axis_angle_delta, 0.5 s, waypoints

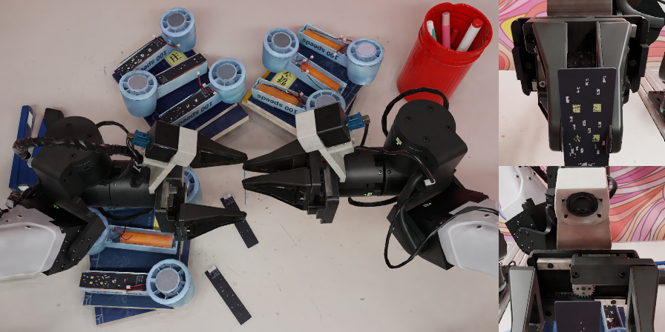R 230 -17 215, -1 100 -2, 100 1 -5, 18. L 231 5 185, -2 -100 -3, -100 2 3, 74. Camera -2 -3 711, 44 -2 -90, -2 -100 1

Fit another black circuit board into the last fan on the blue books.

right position: 0.3 0.2 0.9; rotation: 0.52 -0.82 -0.24 2.0; gripper: 0.0
left position: 0.3 -0.1 0.8; rotation: -0.58 -0.57 0.58 1.7; gripper: 7.4
